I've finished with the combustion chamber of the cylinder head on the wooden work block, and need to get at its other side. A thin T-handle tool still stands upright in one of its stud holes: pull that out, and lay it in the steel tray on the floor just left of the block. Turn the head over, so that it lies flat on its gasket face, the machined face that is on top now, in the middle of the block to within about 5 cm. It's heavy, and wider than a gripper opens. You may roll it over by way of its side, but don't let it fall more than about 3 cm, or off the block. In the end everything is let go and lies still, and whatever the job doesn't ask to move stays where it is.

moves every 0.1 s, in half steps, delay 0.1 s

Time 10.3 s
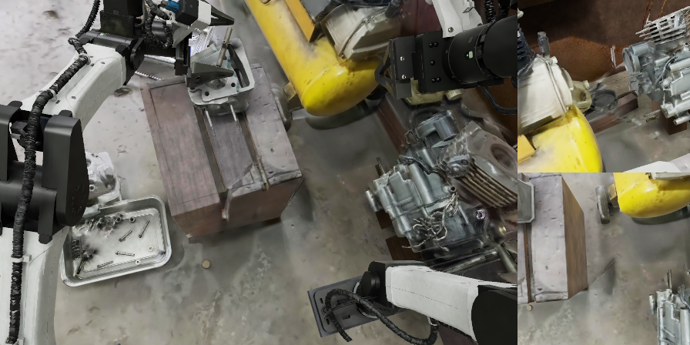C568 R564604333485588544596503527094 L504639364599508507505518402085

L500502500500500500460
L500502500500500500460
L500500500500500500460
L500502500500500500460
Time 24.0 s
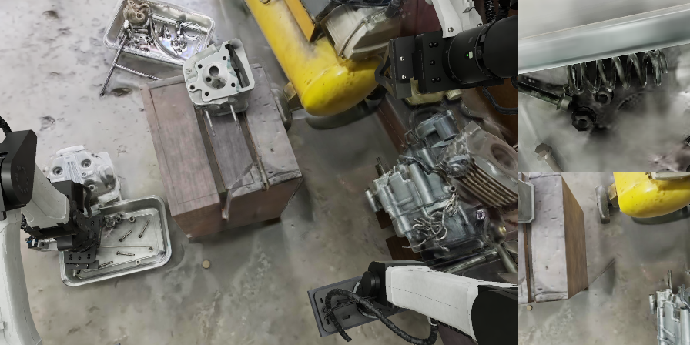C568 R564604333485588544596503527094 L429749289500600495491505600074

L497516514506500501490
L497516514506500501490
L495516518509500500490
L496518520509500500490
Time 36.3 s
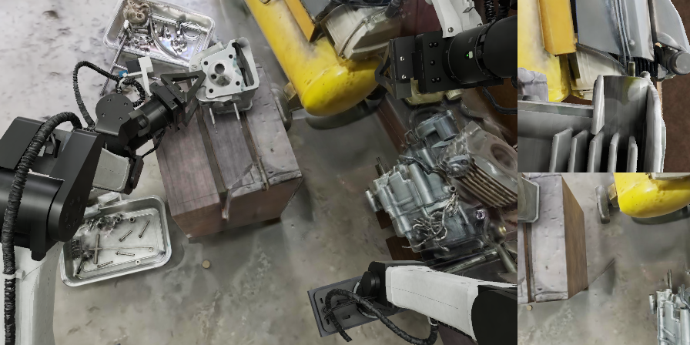C568 R564604333485588544596503527094 L492660357570500572504400497059

L519358515541496516490
L526316515553494516490
L520322513552494509490
L517328511552494506490
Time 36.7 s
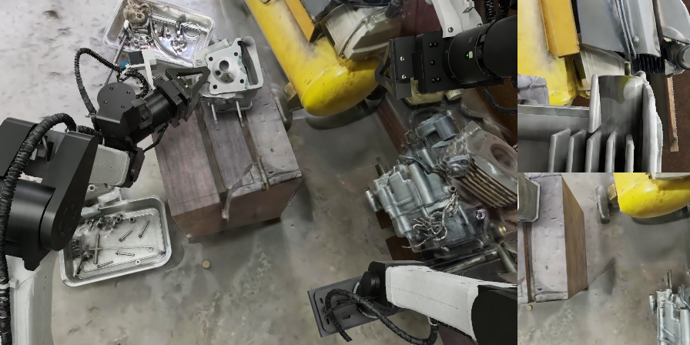C568 R564604333485588544596503527094 L493657358570506571513401495057

L512336511550494500490
L509340509549494495490
L509340509549494495490
L509340509549494495490
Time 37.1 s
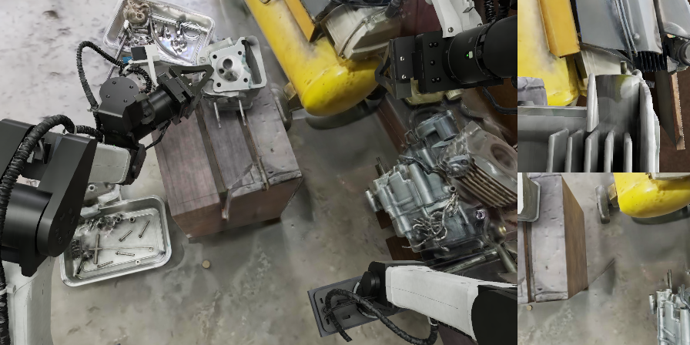C568 R564604333485588544596503527094 L494656359570507571517402494056

L506342510549494495490
L502346508548496492490
L500350504548498492490
L496356503547500490490
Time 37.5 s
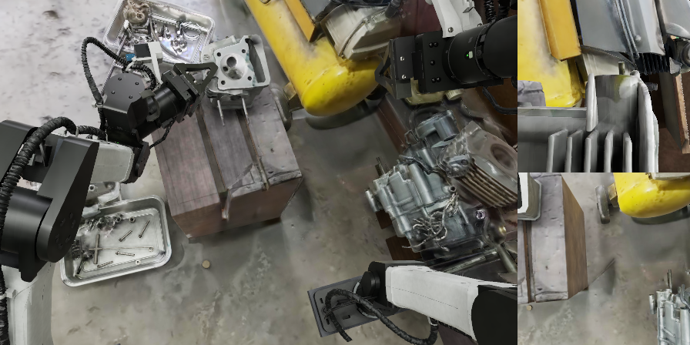C568 R564604333485588544596503527094 L496655359569509572520402494056

L503310504557500497490
L505314503555500496490
L504324500556502494490
L505344498554504489490
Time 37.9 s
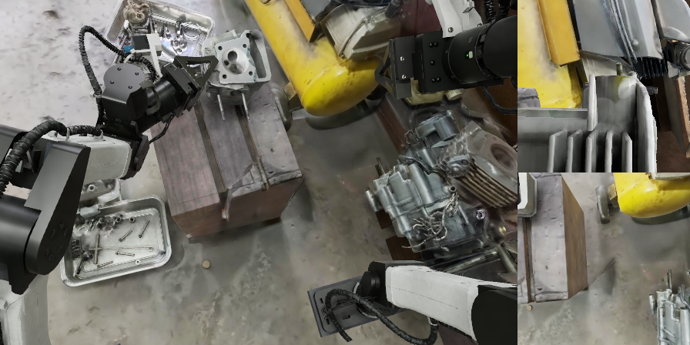C568 R564604333485588544596503527094 L495649360567511574524403493055

L515322497558504498490
L516342493554506498490
L515352490550506496490
L523334492549508507490
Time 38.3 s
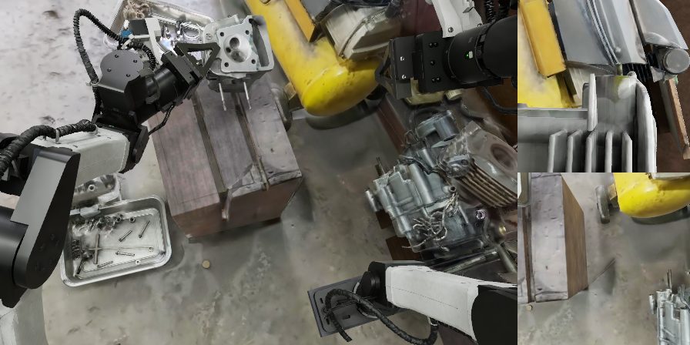C568 R564604333485588544596503527094 L496643362566510574527405488055

L520344493545508505490
L516352493546508500490
L521338496545510509490
L520352497544510506490
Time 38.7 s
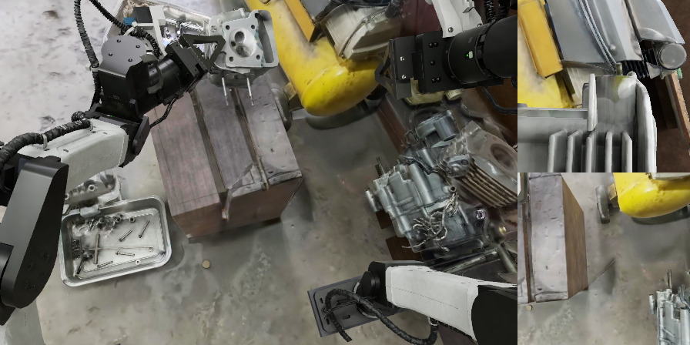C568 R564604333485588544596503527094 L497638362566514573534407487055

L524352497539514517490
L527352497537518525490
L530362499532520536490
L529374498530522540490
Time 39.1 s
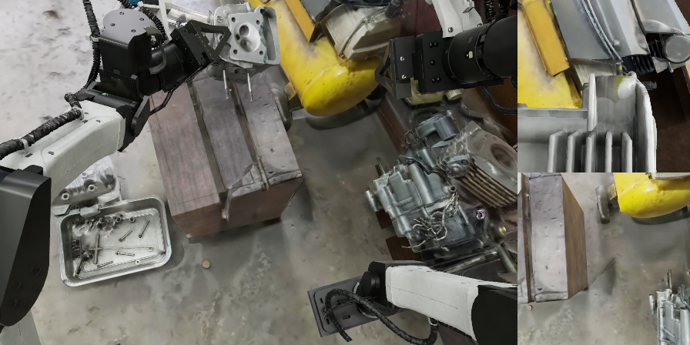C568 R564604333485588544596503527094 L499633362566525571547413487055

L526392498529522543490
L525412500526522544490
L522432501524520548490
L522448505522520547490
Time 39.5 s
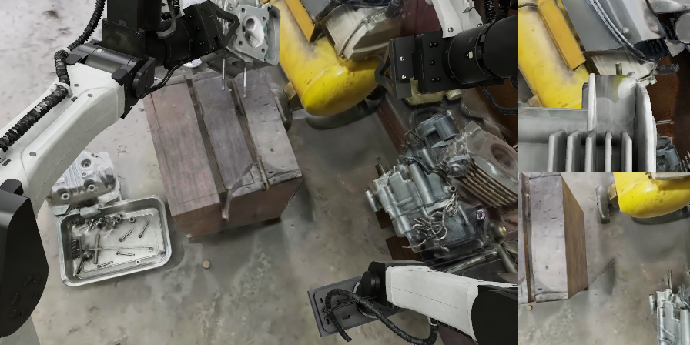C568 R564604333485588544596503527094 L500626363562542566567428484055

L524466511521518548490
L525486516519518547490
L526512524518516549490
L526538528514514549490
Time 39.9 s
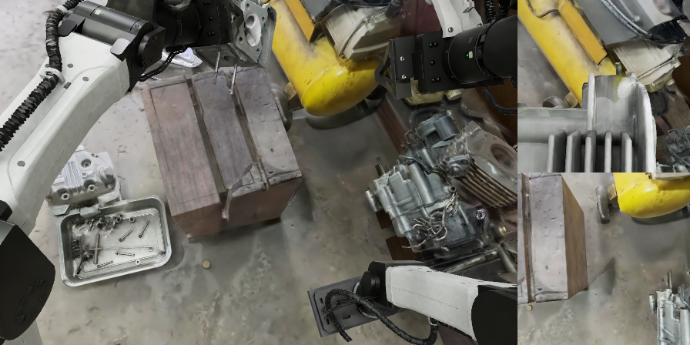C568 R564604333485588544596503527094 L500619361552555566583449477055

L523562529510512551490
L518572529509510553490
L514564528510508556490
L509548528515508556490
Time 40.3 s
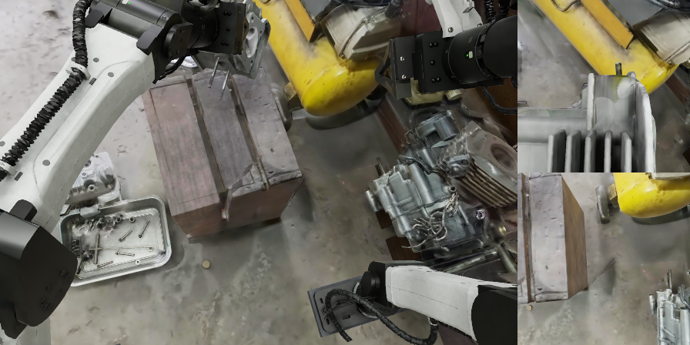C568 R564604333485588544596503527094 L502624360538567564592474472055

L509530528520508555490
L506518531524506555490
L503516531526504556490
L500520532528502557490
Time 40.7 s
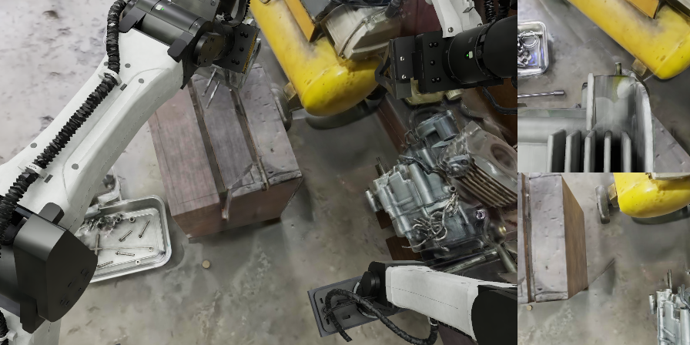C568 R564604333485588544596503527094 L503628357523573564594500466055

L494526531527500558490
L489530528527498563490
L485530523529496564490
L479530521531494568490
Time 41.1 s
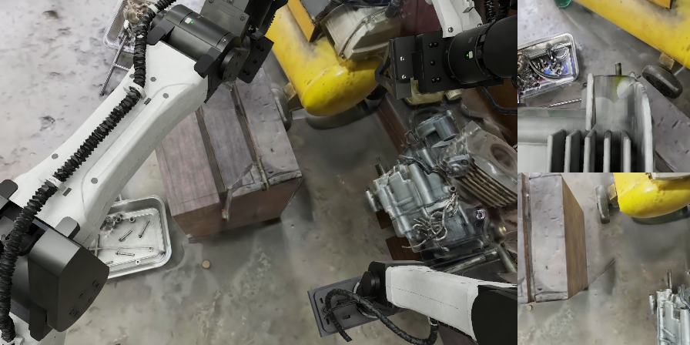C568 R564604333485588544596503527094 L505627356511571570589524462055

L477528517534492567490
L472510514539490565490
L468486512549488564490
L465460510557486562490
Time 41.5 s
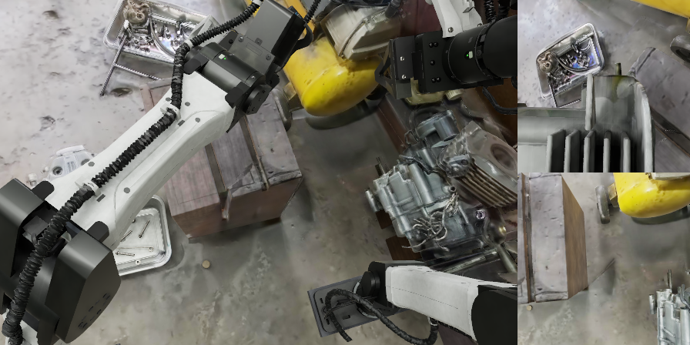C568 R564604333485588544596503527094 L506637352497569572576549457055

L460438503563482560490
L455418495569478557490
L450412488572472556490
L446418482575466555490
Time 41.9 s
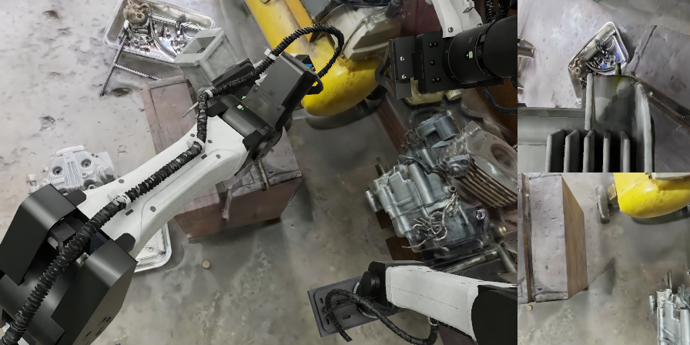C568 R564604333485588544596503527094 L508643348488557581557571458055

L451448482561468550490
L456480480546470544490
L460506478533474539490
L457506483528474532490
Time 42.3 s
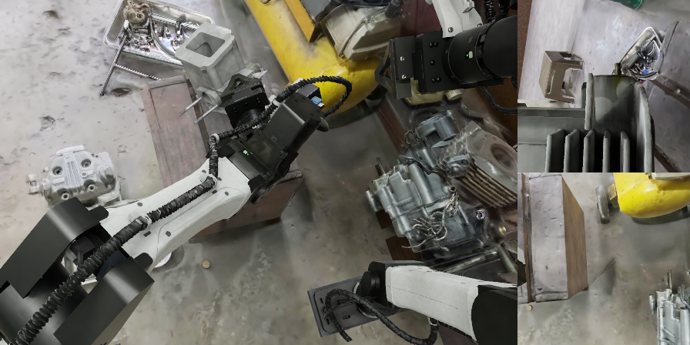C568 R564604333485588544596503527094 L509643344482539590541586471055

L462528481523474533490
L465550481519476536490
L467570477517478539490
L465580481514478537490
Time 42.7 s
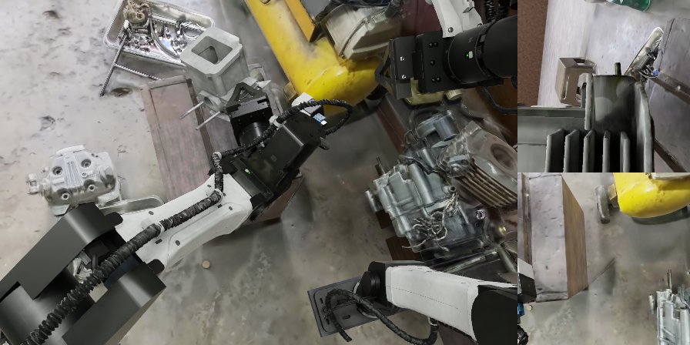C568 R564604333485588544596503527094 L510645341482533593533591474055

L462594481508478539490
L460594482506478538490
L457582483508476534490
L454570484512476532490
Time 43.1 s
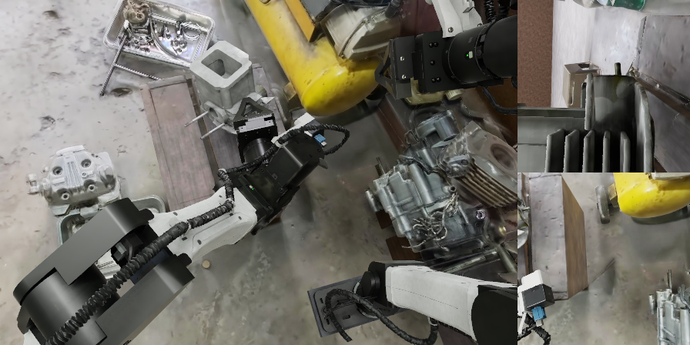C568 R564604333485588544596503527094 L513654340483532593523593472055

L451558484514474528490
L449552485515472527490
L447548484514472524490
L445550483512472523490
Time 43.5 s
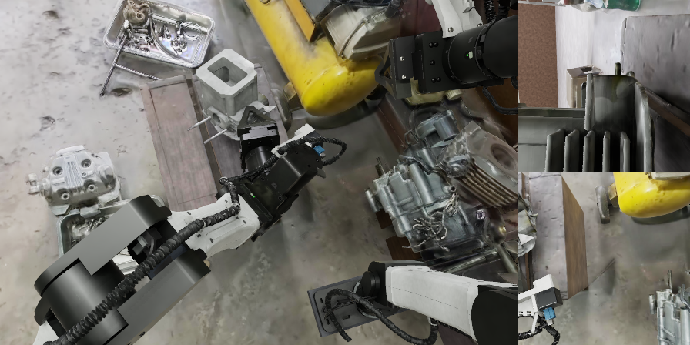C568 R564604333485588544596503527094 L514659339484531594517595472055

L445554483511472525490
L446558482510472524490
L446556482510472524490
L444552481508472523490
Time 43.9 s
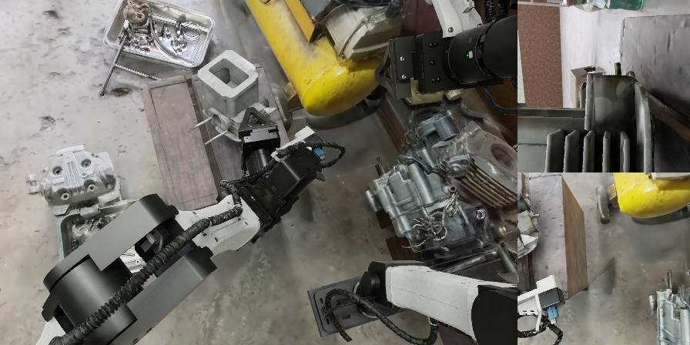C568 R564604333485588544596503527094 L515660339483529594515595473055

L443546482509472521490
L443540482510472519490
L443540484510472519490
L441540483510472519490
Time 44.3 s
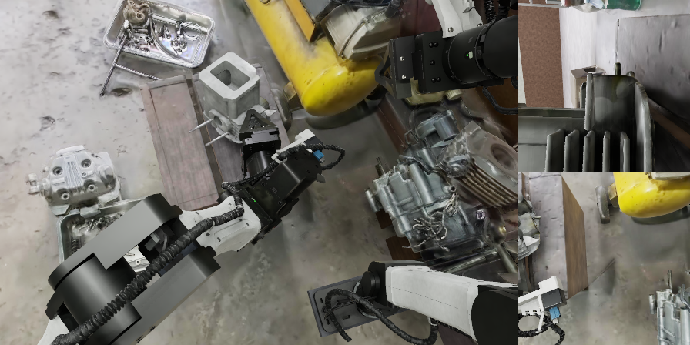C568 R564604333485588544596503527094 L515661339483529594514595473055

L443538484508472518490
L450528486507474516490
L456524489503478515490
L458520488500482516490
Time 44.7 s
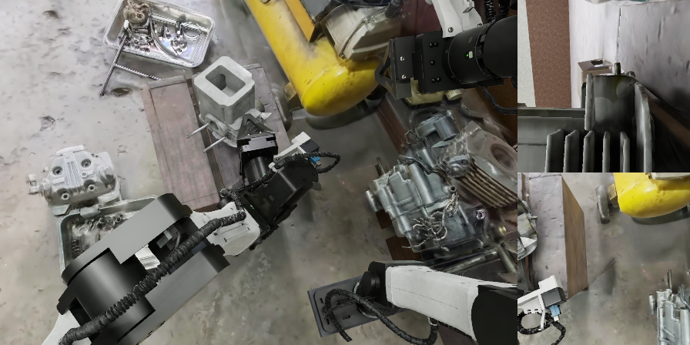C568 R564604333485588544596503527094 L513664338479524595514597479055

L462518490497484514490
L468516491495488513490
L477514496494492510490
L488512498493498508490
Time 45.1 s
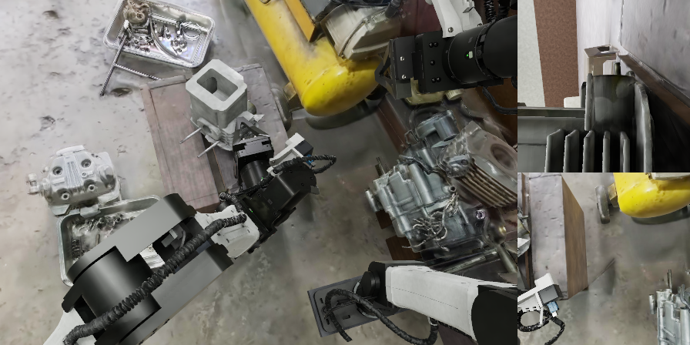C568 R564604333485588544596503527094 L510664336472521594511598482055

L494512499494500506490
L497510501495502504490
L497510501495502504490
L498510499495502504490
L500530496486506504514
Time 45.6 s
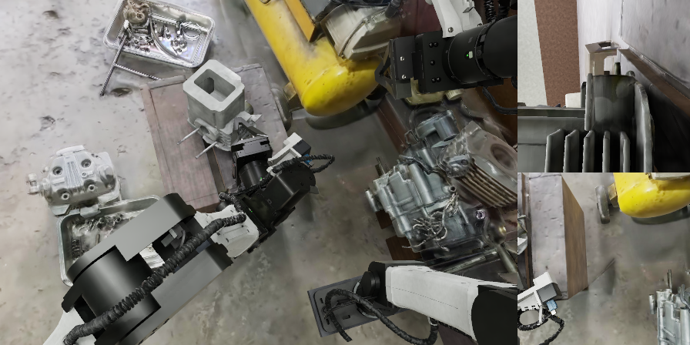C568 R564604333485588544596503527094 L509664336471521593510598482055

L505552491479510504509
L505562487475510504515
L514568483472514501505
L527564472475514495500
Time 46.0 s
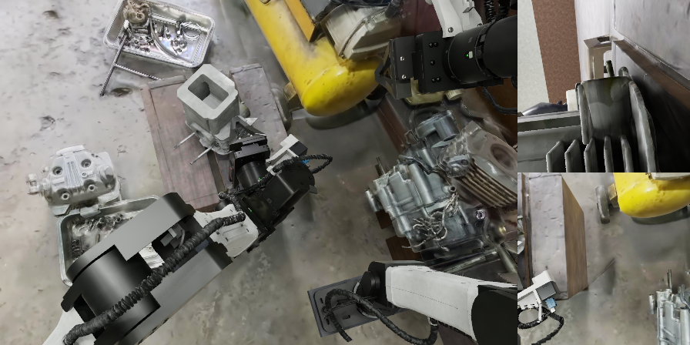C568 R564604333485588544596503527094 L507666336468522592507598479068

L538560461476512494500
L550548448479512493500
L560536437483510493500
L569508433483516489500
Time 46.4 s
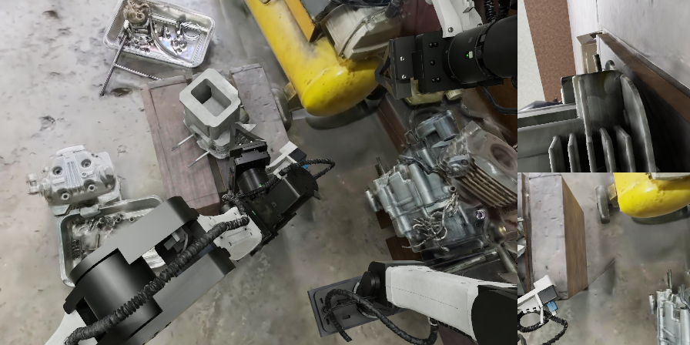C568 R564604333485588544596503527094 L507668333466525591506597476070

L580488426481524489500
L576456433480528487523
L567432446480530482523
L548428463481528485512
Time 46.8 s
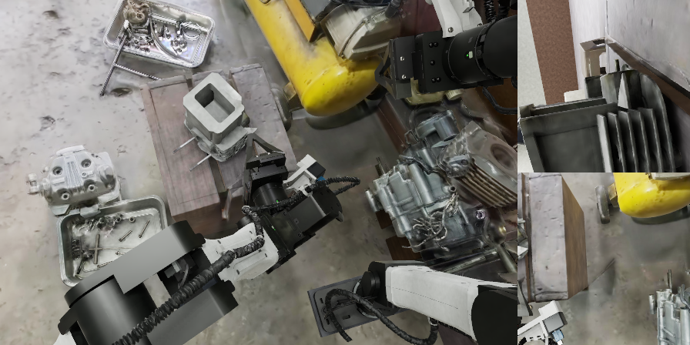C568 R564604333485588544596503527094 L516660324471524593507597477087

L538438473478530490500
L536486477475530495500
L538526477472530501500
L541556479470528504500
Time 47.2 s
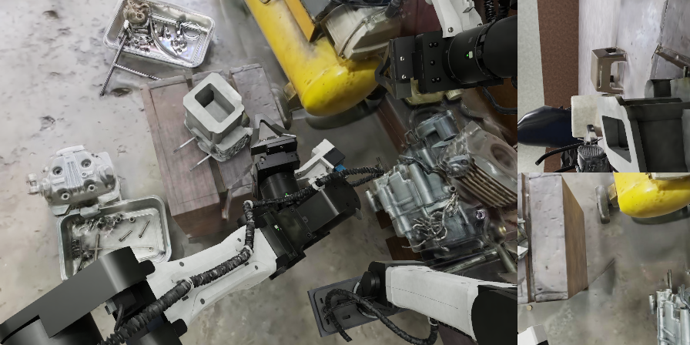C568 R564604333485588544596503527094 L516641323474521594515597482093

L541568479468528505500
L540566481469528503500
L542564482470528501500
L538560485472526501500
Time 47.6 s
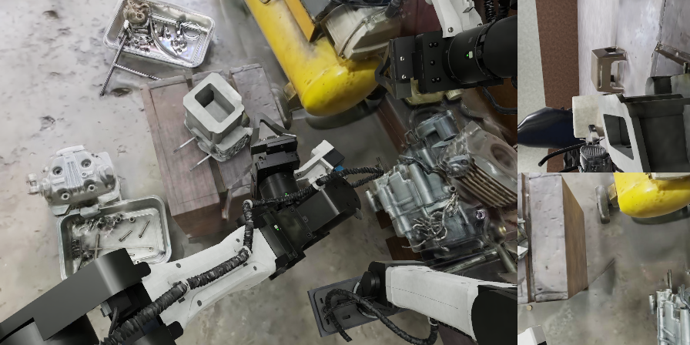C568 R564604333485588544596503527094 L516642323474523594512597480093

L537554486476524498500
L534546489480520496500
L527538492484516496500
L521532496486512497500
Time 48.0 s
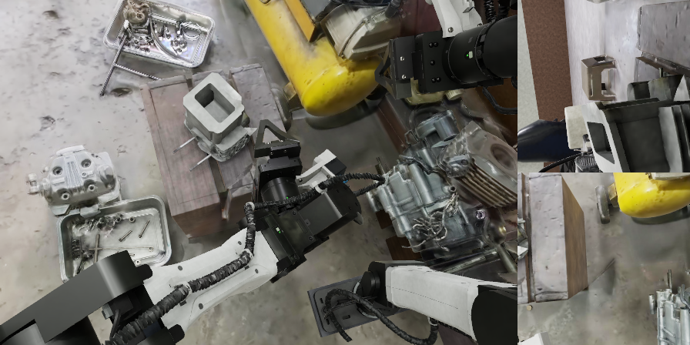C568 R564604333485588544596503527094 L519645321480529594510596473093

L514524499490510497500
L512518500494506499500
L506512501
L502508501
